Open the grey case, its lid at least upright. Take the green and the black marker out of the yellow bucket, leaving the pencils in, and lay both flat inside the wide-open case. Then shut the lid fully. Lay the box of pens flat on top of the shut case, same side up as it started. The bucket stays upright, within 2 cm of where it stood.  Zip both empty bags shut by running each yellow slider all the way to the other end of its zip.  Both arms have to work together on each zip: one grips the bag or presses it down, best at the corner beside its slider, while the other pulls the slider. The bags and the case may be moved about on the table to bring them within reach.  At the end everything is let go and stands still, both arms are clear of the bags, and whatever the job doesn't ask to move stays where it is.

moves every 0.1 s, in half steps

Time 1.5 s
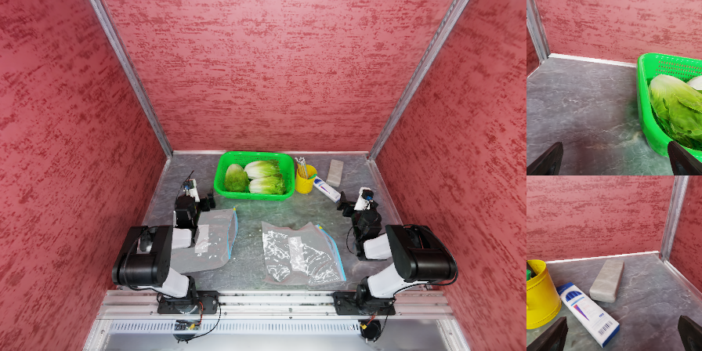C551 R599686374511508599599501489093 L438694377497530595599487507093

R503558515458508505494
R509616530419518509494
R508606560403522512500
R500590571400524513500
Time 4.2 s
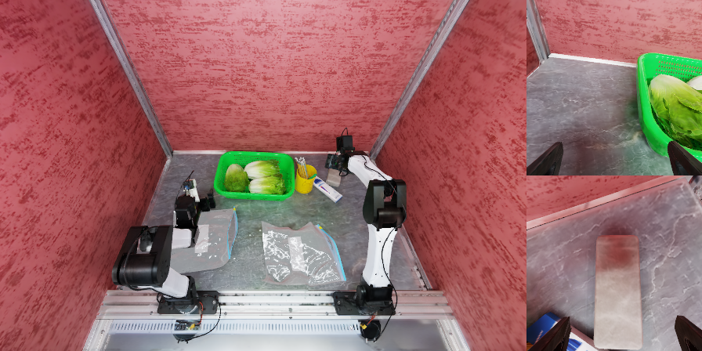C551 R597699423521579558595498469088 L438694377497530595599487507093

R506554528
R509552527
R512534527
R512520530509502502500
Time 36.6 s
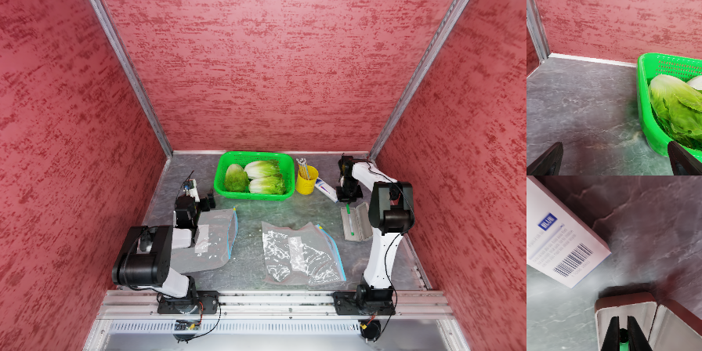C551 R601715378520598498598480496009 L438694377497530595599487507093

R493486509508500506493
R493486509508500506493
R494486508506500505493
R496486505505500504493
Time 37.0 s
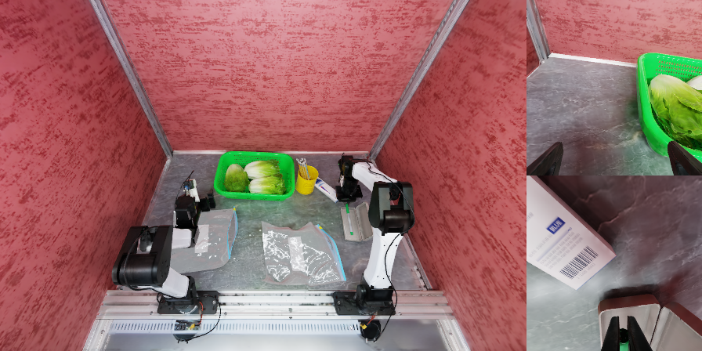C551 R600715379518598499598482496009 L438694377497530595599487507093

R499486504
R499486504
R502486504
R500488503
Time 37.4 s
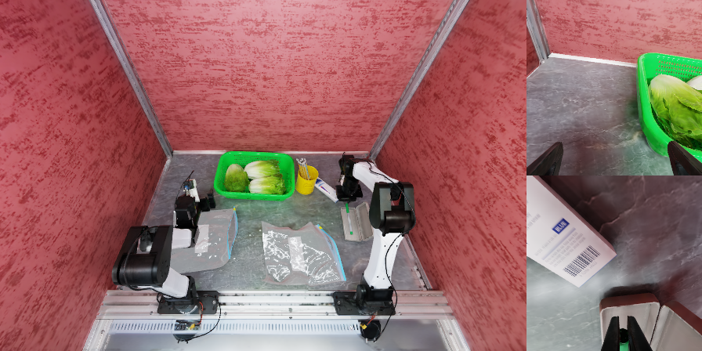C551 R600714379517599500599483496009 L438694377497530595599487507093

R500494503
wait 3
R500510503500504500493
R499520504500508500493
R499528504500508500493
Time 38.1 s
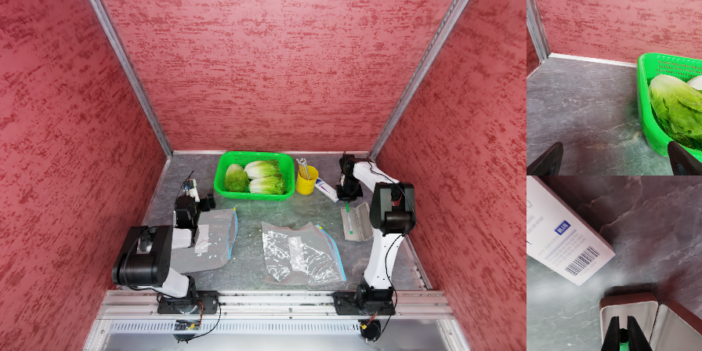C551 R600713380517599501598483495009 L438694377497530595599487507093

R499534504500508500493
R498534493498506499493
R498534480496506499493
R499532476493504499493
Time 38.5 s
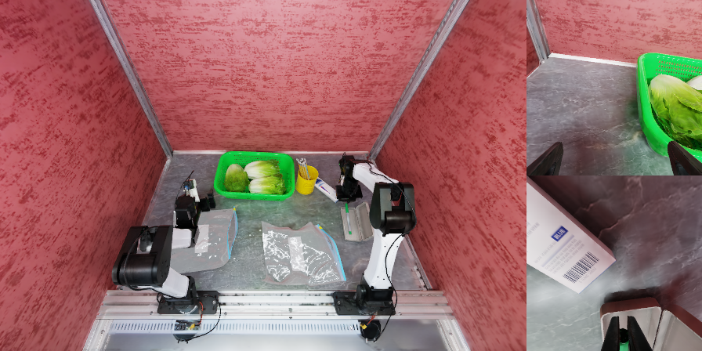C551 R600715379517599501598483494009 L438694377497530595599487507093

R499522479
R497512482
R495510478
R496506476
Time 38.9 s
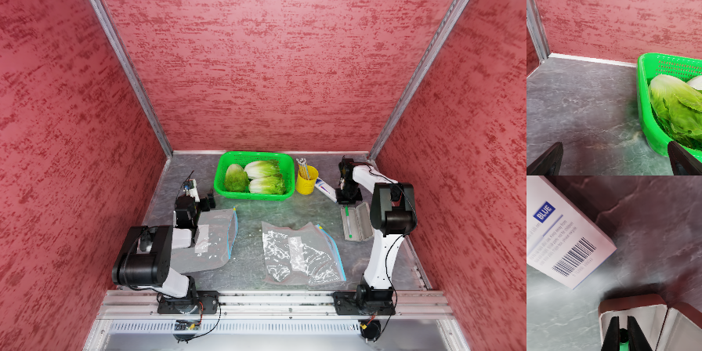C551 R600717377517599499598483494009 L438694377497530595599487507093

R498504483
R497504490
R497506495
R498508493
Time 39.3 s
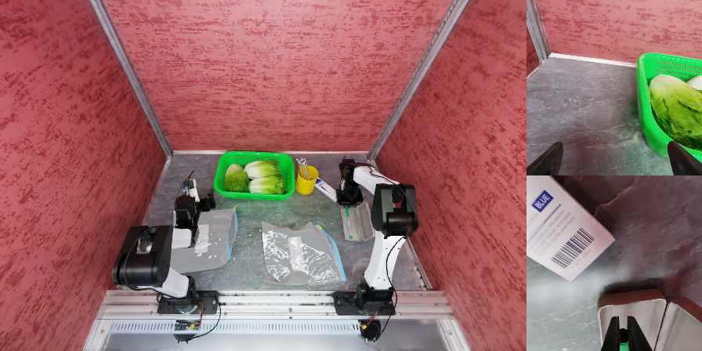C551 R600716376517599500598483494009 L438694377497530595599487507093

R498508493
R498506493
R498506493
R498502496
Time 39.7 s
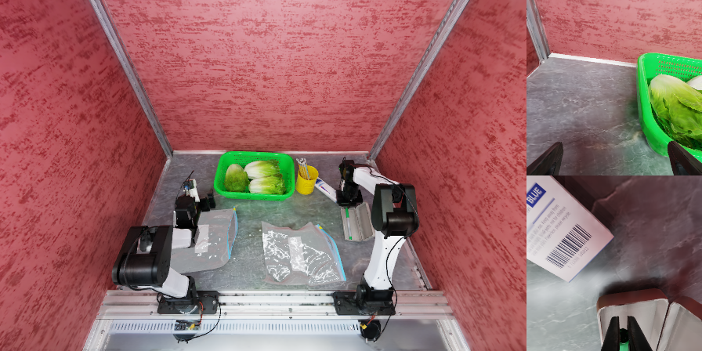C551 R600717375517599500598483492009 L438694377497530595599487507093

hold
hold
hold
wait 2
R500500500500500500514
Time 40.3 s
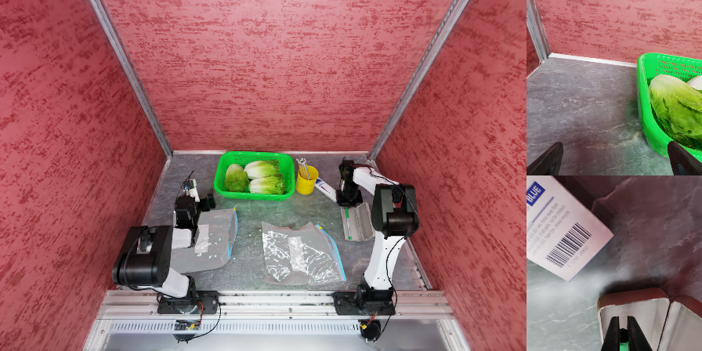C551 R600717375517599500598483492009 L438694377497530595599487507093

R500500500500500500513
R500500500500500500511
hold
hold
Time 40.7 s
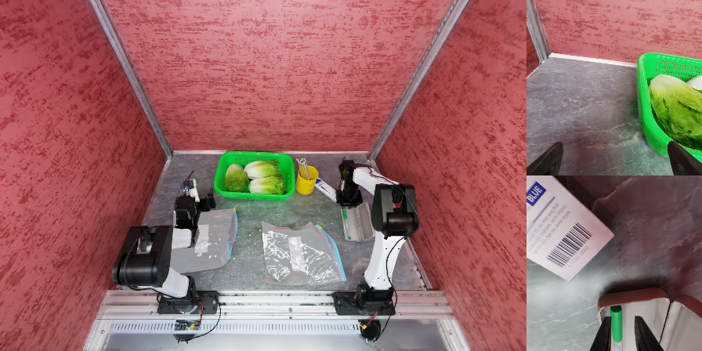C551 R600717375517599500598483492021 L438694377497530595599487507093

hold
R495474493499496504500
R488448486497490508500
R467424512513470523500
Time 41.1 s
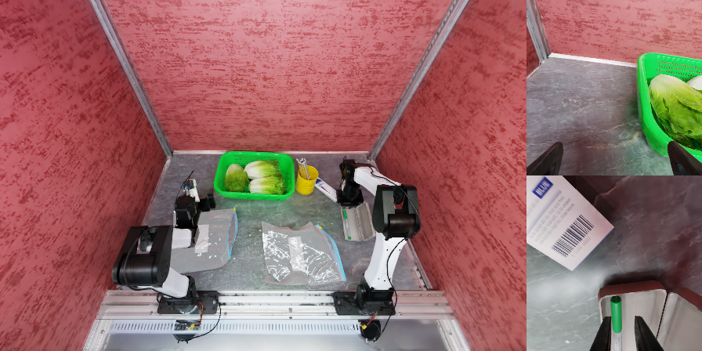C551 R599714374515599500599485493021 L438694377497530595599487507093

R449410541530450536500
R438412565544436548500
R432418576550430553500
R432426579552428554500
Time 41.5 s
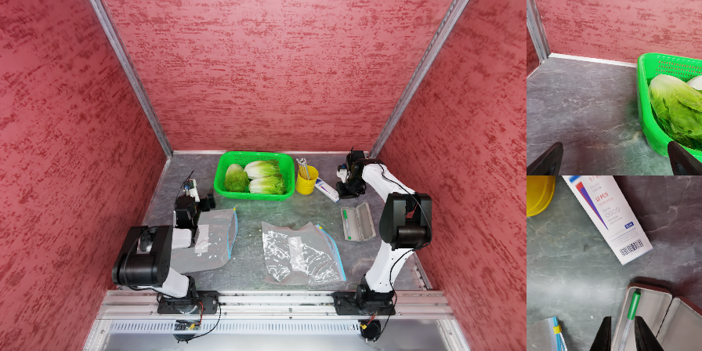C551 R591701380492598519598504519021 L438694377497530595599487507093

R434430580555428554500
R430428582558428556500
R426424584560428556500
R423426587562428557500
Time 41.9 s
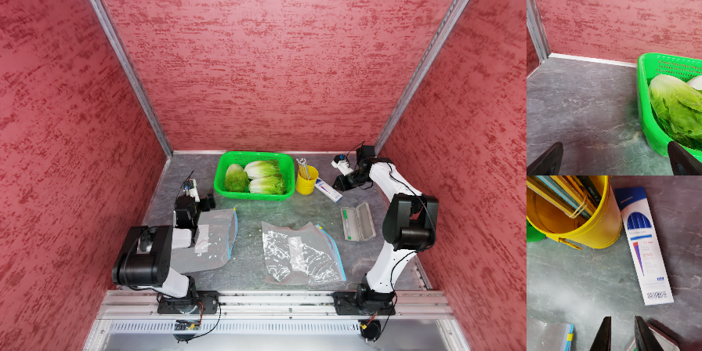C551 R582691389460585534585519550021 L438694377497530595599487507093

R423440587560428556500
R421464583555428556500
R422476579549430557500
R423478577546432557500
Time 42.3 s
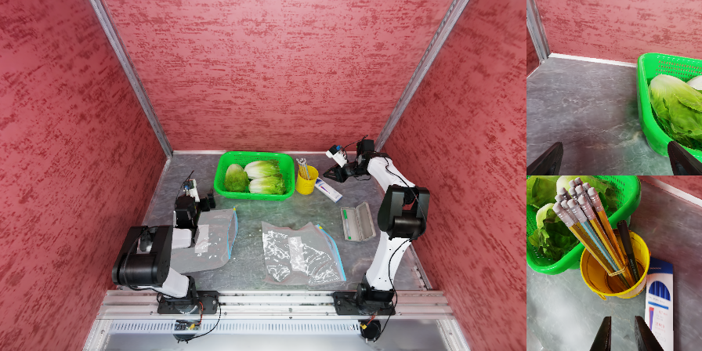C551 R571686402431563534559522578021 L438694377497530595599487507093

R427478575546436557500
R440488572540448547500
R452502569531458535500
R469506542519472525500
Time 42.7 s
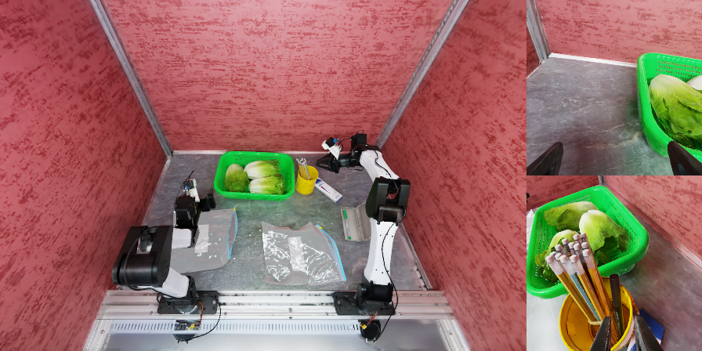C551 R565684416414543528536513592021 L438694377497530595599487507093

R479506514509482517500
R485508490500488513500
R491508493498492512500
R492508497500492510500
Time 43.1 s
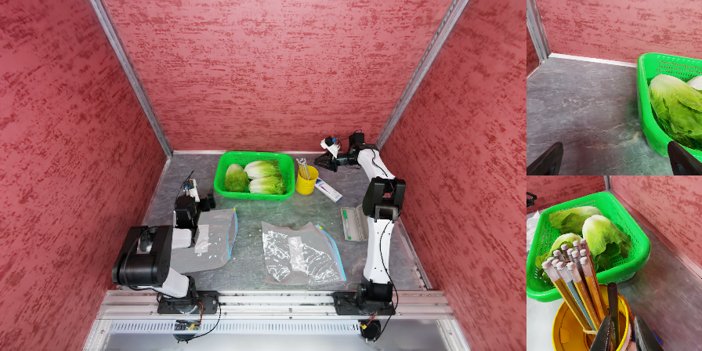C551 R563684416412540525532512594021 L438694377497530595599487507093

R491508498500494510500
R494512501501496508500
R497514500499498504500
R499514502
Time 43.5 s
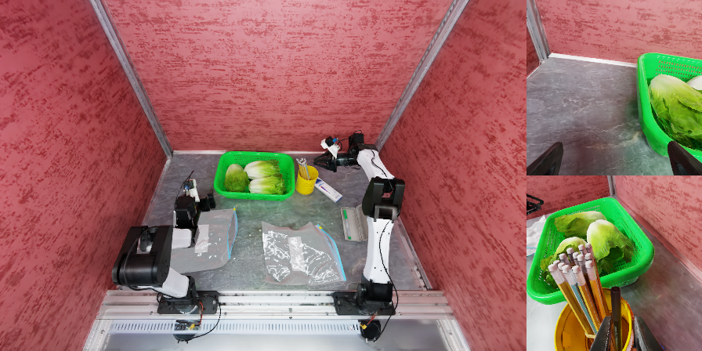C551 R562683416410537523530513595021 L438694377497530595599487507093

R500512500
R502508501
hold
hold
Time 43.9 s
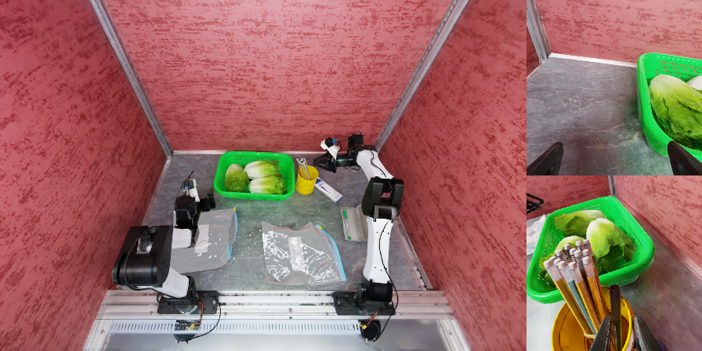C551 R562685416410537523529513595021 L438694377497530595599487507093

hold
R480510499
R464518500503498500500
R463514499
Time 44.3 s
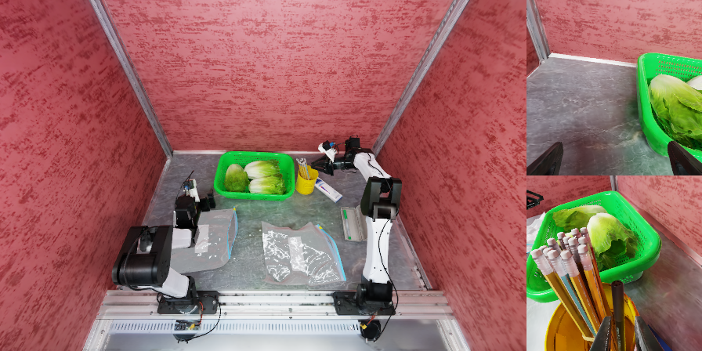C551 R559690415409537521528515595021 L438694377497530595599487507093

R463492509506500499500
R472480516508504499500
R478484515505506497500
R484484510502506497500
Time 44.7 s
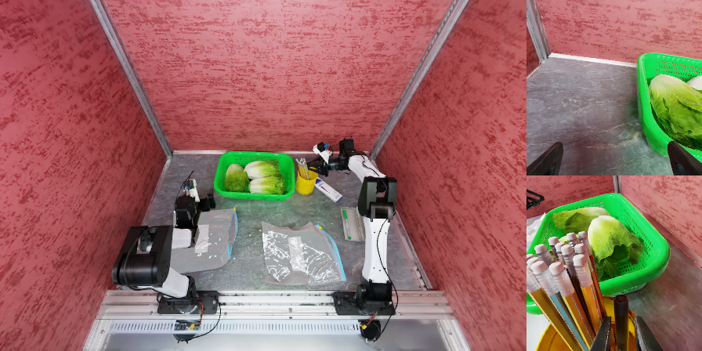C551 R554691416408534521526513596021 L438694377497530595599487507093

R485486509501506496500
R484488508499506494500
R484490508498506493500
R482492506498506493500
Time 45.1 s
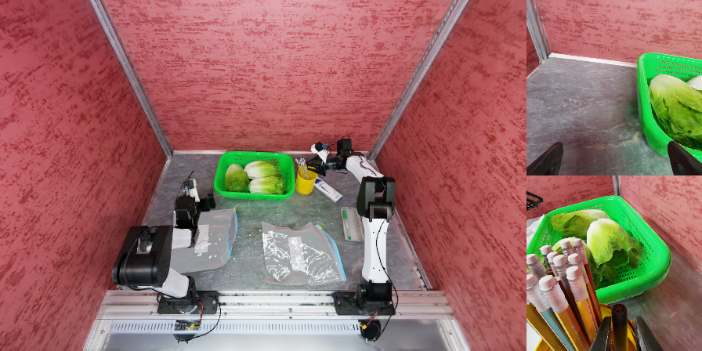C551 R552691417408534521526512596021 L438694377497530595599487507093

R482496506498506493500
R487496507498506493500
R492496504498506493500
R498496503498506493500
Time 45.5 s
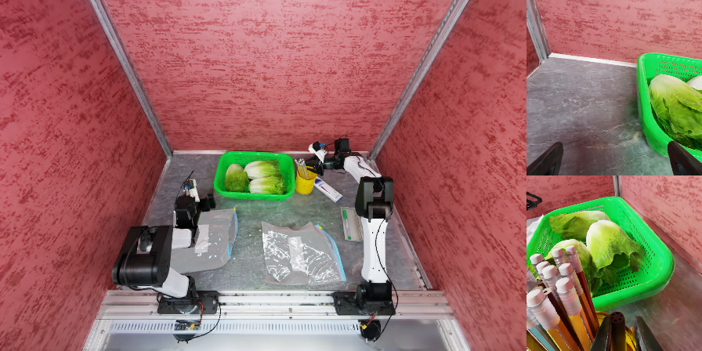C551 R550691418408534521526511596021 L438694377497530595599487507093

R500496503498506493500
R500496503495506493500
R500496503495506493500
R500496503495506493500
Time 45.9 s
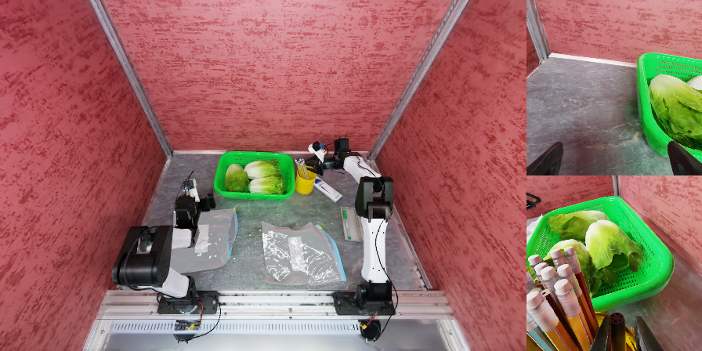C551 R550691418409534522527511596021 L438694377497530595599487507093

R502496501497504495500
R502496501
R502494501
R502494501
